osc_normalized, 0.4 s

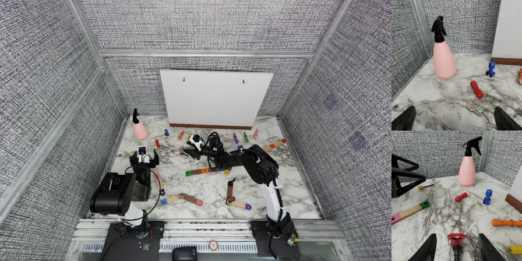R 398 107 103, 33 93 -16, 94 -34 0, 50. L 352 335 118, 97 20 -14, 19 -98 -10, 93. Camera -124 59 886, 64 0 -77, 0 -100 0

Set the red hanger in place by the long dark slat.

[0.006, 0.057, -0.137, -0.002, 0.004, 0.001, 0.02, 0.000, 0.000, 0.000, 0.000, 0.000, 0.000, -1.00]
